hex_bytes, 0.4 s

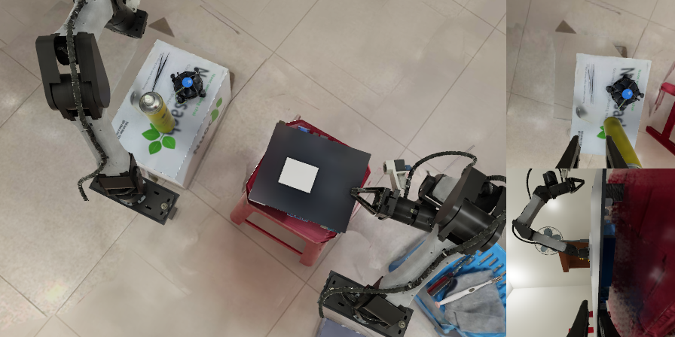R 244 1050 160, -93 7 37, 7 100 -2, 10. L -300 1047 587, 9 96 25, 95 -1 -32, 26. Camera 1552, 0 98 20, 100 0 0

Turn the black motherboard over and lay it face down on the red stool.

7FC8477F683F8147F8FFF800800800800800800B96
